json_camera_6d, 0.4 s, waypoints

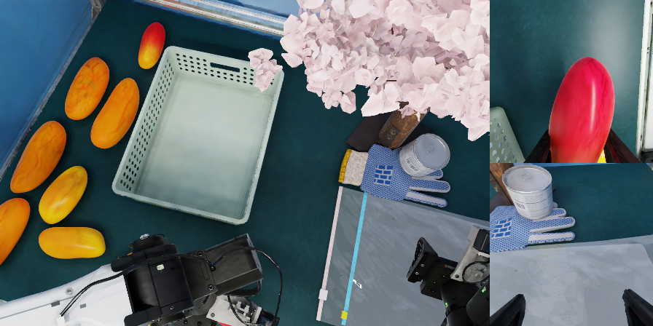R 365 160 693, 24 -51 83, 95 29 -10, 92. L -49 218 617, 18 42 89, -40 86 -32, 47. Camera 762, 0 -36 -93
{"right": {"position": [0.365, 0.160, 0.693], "rotation": [0.186, -0.812, -0.553, 0.952, 0.288, -0.102], "gripper": 0.092}, "left": {"position": [-0.049, 0.218, 0.617], "rotation": [0.899, 0.301, -0.318, -0.401, 0.858, -0.322], "gripper": 0.047}}

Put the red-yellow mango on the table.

{"right": {"position": [0.365, 0.160, 0.693], "rotation": [0.186, -0.812, -0.553, 0.952, 0.288, -0.102], "gripper": 0.092}, "left": {"position": [-0.040, 0.252, 0.676], "rotation": [0.892, 0.312, -0.327, -0.414, 0.854, -0.315], "gripper": 0.003}}
